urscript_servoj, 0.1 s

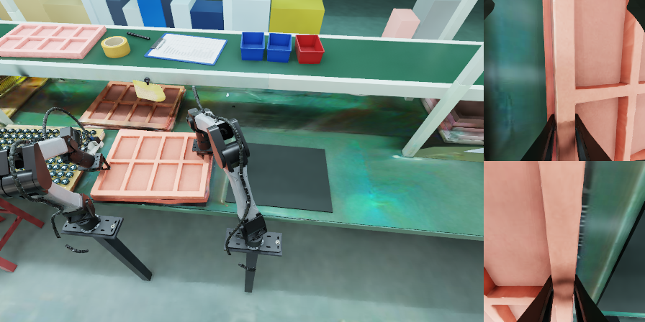R joints 35 121 95 -61 1 30, 344 -76 62, 6 2 -100, 8 -100 -1, 27. L joints 23 74 37 -38 19 14, 241 352 58, 35 -21 -91, 7 -97 25, 29. Camera -357 -301 928, 62 6 -78, 10 -99 0
servoj([0.6064, 2.1075, 1.6604, -1.0641, 0.0222, 0.5253]) # right
rq_move(181) # right
servoj([0.3930, 1.2949, 0.6446, -0.6638, 0.3299, 0.2366]) # left
rq_move(175) # left

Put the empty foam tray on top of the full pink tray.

servoj([0.6130, 2.1409, 1.6340, -1.0454, 0.0359, 0.5364]) # right
rq_move(255) # right
servoj([0.4094, 1.3116, 0.6161, -0.6962, 0.3467, 0.2258]) # left
rq_move(255) # left
